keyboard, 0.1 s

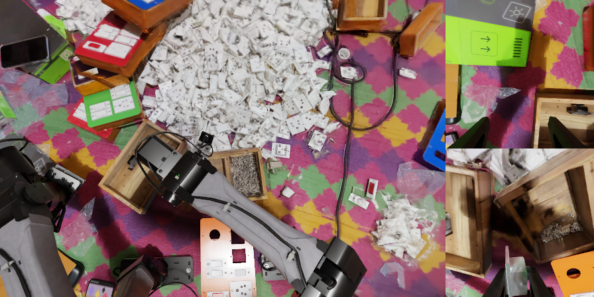R -87 634 83, -12 98 13, 92 16 -36, 26. L -385 602 48, -34 93 16, 48 3 87, 65. Camera 769, 0 97 25, 100 0 0

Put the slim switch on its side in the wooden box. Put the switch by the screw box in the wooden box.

R> a10 f2 s1 e1 x26 L> a6 r2 s7 x1
